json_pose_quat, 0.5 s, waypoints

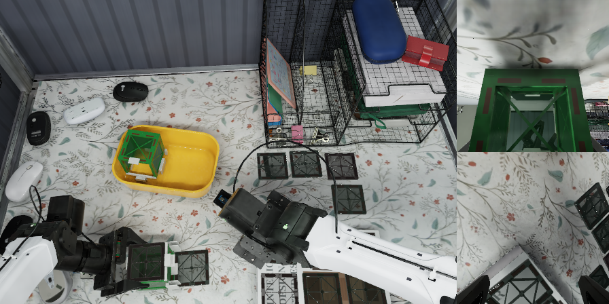R 247 -62 97, 43 3 -90, 73 -60 32, 88. L 186 188 61, 0 -72 -70, 100 0 -1, 77. Camera -5 11 864, 49 -1 -87, -5 -100 -1
{"right": {"position": [0.247, -0.062, 0.097], "rotation": [0.083, 0.872, 0.438, 0.204], "gripper": 0.088}, "left": {"position": [0.186, 0.188, 0.061], "rotation": [0.274, 0.649, 0.653, -0.277], "gripper": 0.077}}

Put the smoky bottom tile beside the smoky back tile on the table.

{"right": {"position": [0.215, 0.022, 0.093], "rotation": [-0.106, 0.773, 0.580, 0.234], "gripper": 0.089}, "left": {"position": [0.183, 0.195, 0.054], "rotation": [0.254, 0.657, 0.659, -0.262], "gripper": 0.035}}
